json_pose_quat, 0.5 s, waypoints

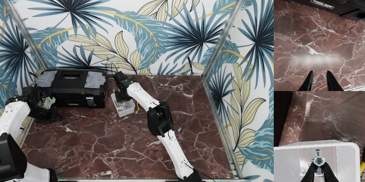R 485 16 49, 30 17 -94, 32 -94 -7, 17. L 297 333 129, 24 -27 -93, 11 -95 30, 27. Camera -108 -61 880, 62 -1 -78, 0 -100 1
{"right": {"position": [0.485, 0.016, 0.049], "rotation": [0.063, -0.972, -0.155, -0.166], "gripper": 0.017}, "left": {"position": [0.297, 0.333, 0.129], "rotation": [0.144, 0.980, 0.073, 0.112], "gripper": 0.027}}

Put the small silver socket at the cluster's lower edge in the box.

{"right": {"position": [0.487, 0.019, 0.042], "rotation": [0.056, -0.971, -0.151, -0.175], "gripper": 0.010}, "left": {"position": [0.297, 0.333, 0.130], "rotation": [0.144, 0.980, 0.072, 0.113], "gripper": 0.026}}
